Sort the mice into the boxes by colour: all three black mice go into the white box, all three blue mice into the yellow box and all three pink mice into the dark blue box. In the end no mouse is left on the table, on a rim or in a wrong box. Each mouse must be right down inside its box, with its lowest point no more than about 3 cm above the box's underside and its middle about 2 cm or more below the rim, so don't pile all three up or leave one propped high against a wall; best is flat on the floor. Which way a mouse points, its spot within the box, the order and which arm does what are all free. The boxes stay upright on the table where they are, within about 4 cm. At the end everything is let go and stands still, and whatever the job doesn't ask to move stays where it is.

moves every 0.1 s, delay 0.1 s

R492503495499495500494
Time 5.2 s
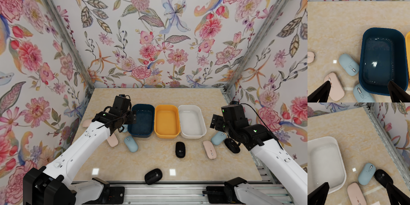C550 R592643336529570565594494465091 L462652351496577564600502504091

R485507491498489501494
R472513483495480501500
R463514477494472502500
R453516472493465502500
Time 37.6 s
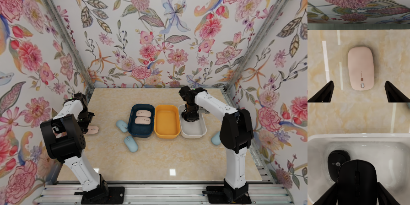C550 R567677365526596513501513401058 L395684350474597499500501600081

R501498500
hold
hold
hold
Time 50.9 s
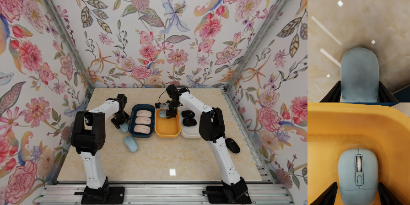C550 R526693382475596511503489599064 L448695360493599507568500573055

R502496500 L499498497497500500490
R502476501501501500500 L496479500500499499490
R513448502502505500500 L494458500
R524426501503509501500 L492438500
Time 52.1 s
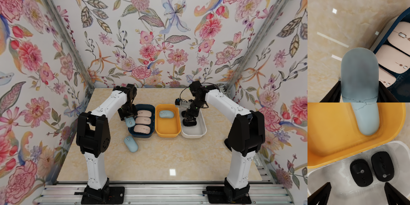C550 R558672363482598512537495593085 L465676360494600505593504537055

R563483471506524502500 L544488507502550502490
R562483470506524502500 L544487508503550502490
R560485468505523502500 L545487508504550501490
R559487466504522503500 L546488507504551501490
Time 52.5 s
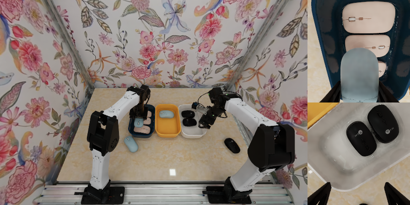C550 R582671350485597517562496578085 L483676361496600508598506480055

R559490462502521503500 L546488507504551500490
R558492459501520503500 L547487508504551500490
R556496460501519503500 L547487508504551499490
R554499460501517502500 L548487507504552499490
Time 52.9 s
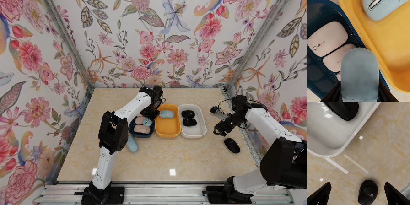C550 R601671340488597519579498561085 L498677362499599511579508439055

R550507464502515502500 L547487506504552498490
R546513468503513502500 L546486506504551497490
R531520478503508501500 L542486505505549496490
R520524488504504501500 L539487505505546496490
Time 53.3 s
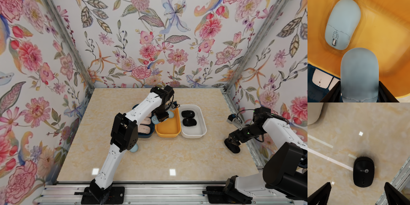C550 R619677327490598519591501542085 L514677364506599513539510408055

R507519498504499500500 L529493504504537496490
R502515502504498500500 L522498504503529497490
R501506504504498499500 L509502503501517498490
R500500503504499499500 L503500506501509498490
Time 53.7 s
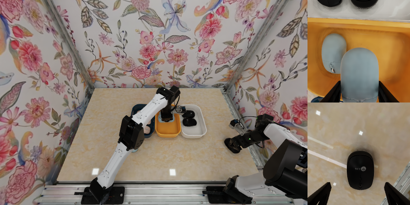C550 R622684325490598519591502540085 L523679364511599512504511401055

R500497502503499500500 L501494505501504497490
R499497501 L501490506501502496490
R498497499 L501488506501501496490
R498498499 L501487506502500495490
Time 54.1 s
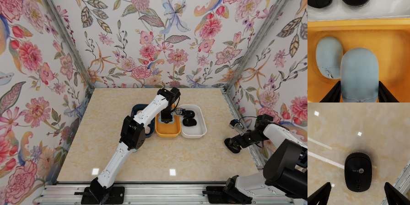C550 R622684326490597521591500541085 L524682364510599510497511401055

R498498499 L501487505501499496490
R499498499 L500487504501499496490
R499497500 L502484504502499496490
R500497500 L500490502501500497490
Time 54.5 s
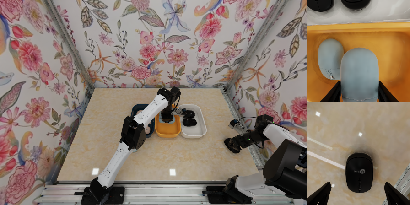C550 R622684326489597521591501541085 L525681364512599510497510401055

R500497500 L499491503
R500497500 L499491503
L499492503
L499492502
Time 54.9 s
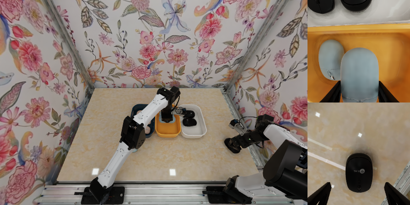C550 R622684326490597522591500542085 L525680365513599510497510401055

L500494501
L500494500
L500494500
L500494500
L500495500
L500498500
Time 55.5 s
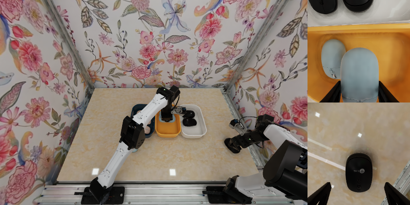C550 R622684326490597522591500542085 L525679365514598511497511401055

hold
L500502500
L500502500
L500502500
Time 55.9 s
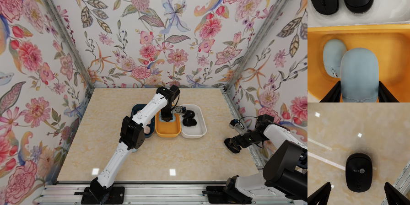C550 R622684326490597522591500542085 L525678365514598511497511401055

L500502500
L500503500
L500503500
L500503500
L500503500
R505508507503500498500 L502513507502498501490
R510516514505499496500 L504523514504497502490
R508526510503499498500 L503535513503496504490
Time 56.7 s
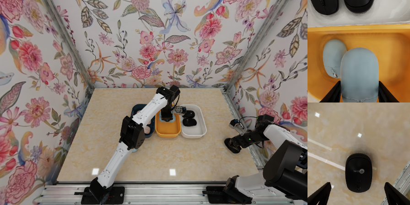C550 R622685326491597524591498542085 L525679366514598512497512401055

R504534504500499500500 L502545510501496506490
R500534498 L499551504498496507490
R499529496498499501500 L498552500496497507490
R500521497498499501500 L497544499496497507490
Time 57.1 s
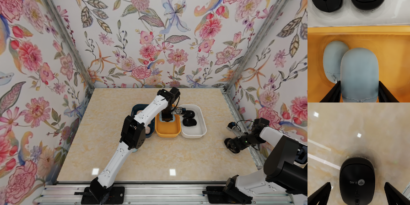C550 R622693325490597522591500542085 L525687368511599513499513401055

R500518498 L499536499497498505490
R499514497498499501460 L499528499498498505514
R499511497498499501460 L499522500499498504509
R500508499499499501460 L498520499498498504508
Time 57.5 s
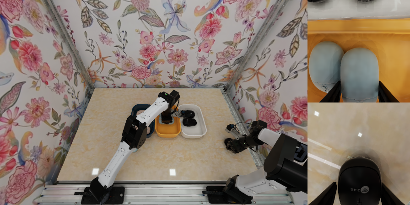C550 R622696325490597522591500542059 L525691368510599512500512401065

R500508499499499501460 L498520499498498504500
R500508499499499501460 L498520498498498504500
R500508499499499501460 L498521498498498504500
R502495502500499500490 L498502498499498502500
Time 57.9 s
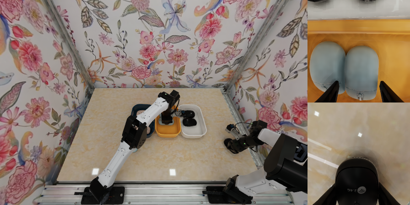C550 R622696325489597522591501542059 L525691368509599512501512401064

R503481505501499499490 L498483499501498501500
R502464505 L492458496502494498500
R501448505502498498490 L486434494504489496500
R489439507502493499490 L472432486501477496500
